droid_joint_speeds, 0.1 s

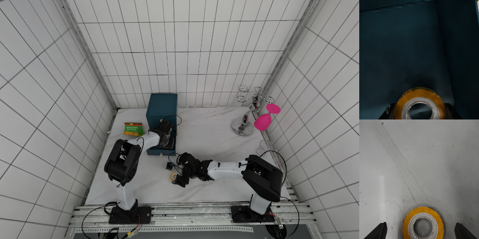R joints 59 103 52 0 -14 -16, 185 85 39, 11 65 -75, 98 -18 -1, 78. L joints -23 108 69 -27 0 -11, 391 133 40, 36 -16 -92, -24 -97 8, 53. Camera -107 55 875, 64 0 -76, -1 -100 -1

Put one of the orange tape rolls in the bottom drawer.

[0.00, 0.00, 0.00, 0.00, 0.00, 0.00, 0.14, 0.01, -0.01, -0.01, 0.01, 0.02, 0.01, 0.81]
